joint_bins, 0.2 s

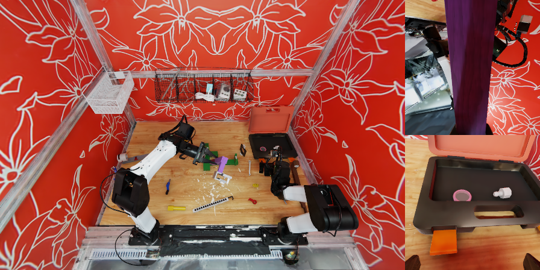R joints 3 83 16 40 10 -5, 352 -323 66, 88 -16 -44, -10 -98 15, 96. L joints -24 95 80 -50 73 -89, 249 11 257, -29 -92 -26, 82 -38 43, 22. Camera -138 59 881, 65 1 -76, 0 -100 -1

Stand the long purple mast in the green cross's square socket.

128 128 128 128 128 128 254 128 128 128 129 127 127 0
